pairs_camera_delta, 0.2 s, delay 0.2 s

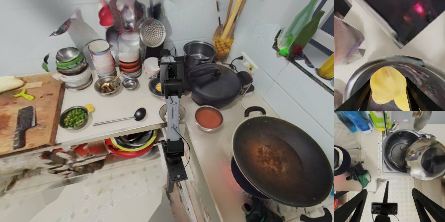R 448 468 243, 42 46 78, 26 77 -59, 92. L 0 -204 1068, 2 24 97, 87 48 -14, 64. Camera 778, 1 -62 -79

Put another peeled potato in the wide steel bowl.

R: position x=+0 y=+0 z=+0 | L: position x=+4 y=+29 z=+19 rotation rx=-4.2 ry=+0.5 rz=-0.4 grip=+11
